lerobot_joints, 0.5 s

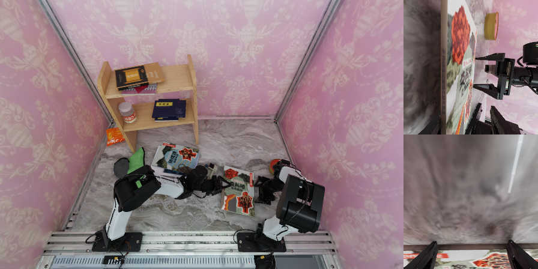R joints -23 89 42 -48 -22 76, 211 -330 14, 6 38 -92, -98 18 1, 78. L joints -56 121 58 37 26 -76, 228 -174 56, 8 -92 -39, 1 -39 92, 52. Camera -123 -57 885, 64 0 -77, 0 -100 0
{"right_j1.pos": -23.2, "right_j2.pos": 88.9, "right_j3.pos": 42.0, "right_j4.pos": -48.5, "right_j5.pos": -22.3, "right_j6.pos": 75.8, "right_grip.pos": 85, "left_j1.pos": -56.1, "left_j2.pos": 120.9, "left_j3.pos": 58.4, "left_j4.pos": 37.0, "left_j5.pos": 26.0, "left_j6.pos": -76.3, "left_grip.pos": 57}

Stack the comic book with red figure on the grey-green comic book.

{"right_j1.pos": -22.2, "right_j2.pos": 90.5, "right_j3.pos": 40.1, "right_j4.pos": -46.2, "right_j5.pos": -23.4, "right_j6.pos": 76.3, "right_grip.pos": 85, "left_j1.pos": -52.6, "left_j2.pos": 121.0, "left_j3.pos": 63.5, "left_j4.pos": 27.8, "left_j5.pos": 35.3, "left_j6.pos": -69.5, "left_grip.pos": 0}
